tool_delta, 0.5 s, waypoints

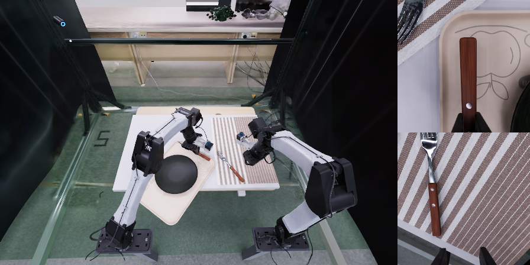R 248 725 434, -10 99 13, 83 1 56, 33. L 1 780 519, 29 94 -16, -53 2 -85, 13. Camera 825, 1 77 64, 100 -1 0

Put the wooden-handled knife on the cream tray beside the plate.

R500501500500499500501 L496507524497502500487
